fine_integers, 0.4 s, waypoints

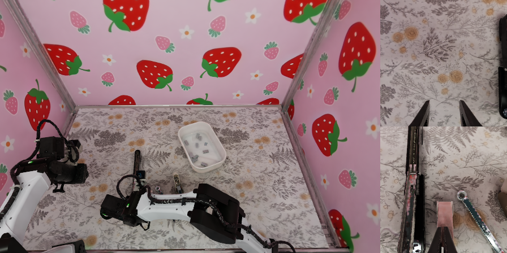R 215 110 63, 63 1 -77, 2 -100 0, 5. L 270 343 142, 41 0 -91, 1 -100 0, 39. Camera -121 -59 885, 64 0 -77, -1 -100 0
21476,11042,6295,-29553,-260,-10529,504,27010,34278,14194,-30713,-86,-6546,3907

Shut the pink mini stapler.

20975,10190,4917,-29667,-619,-10550,444,27036,34336,14192,-30791,-1,-6408,4040
